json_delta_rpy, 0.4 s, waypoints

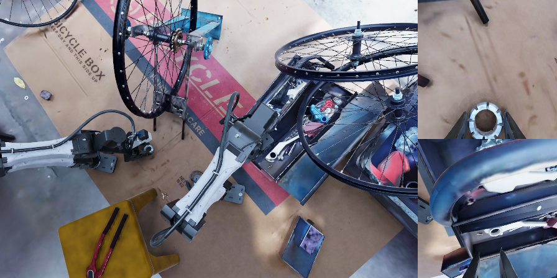R 157 -380 207, 9 -27 -96, 77 -59 24, 19. L 92 42 30, 15 -61 -78, -85 -48 22, 40. Camera 24 -340 1013, 16 15 -98, 22 -97 -11

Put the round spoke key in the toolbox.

{"right": {"position": {"x": 67.4, "y": 94.6, "z": 39.1}, "rotation": {"roll": -12.7, "pitch": -30.3, "yaw": 3.6}, "grip": 0.41}, "left": {"position": {"x": 5.3, "y": -10.5, "z": 42.3}, "rotation": {"roll": -13.3, "pitch": 31.3, "yaw": 11.9}, "grip": 0.00}}
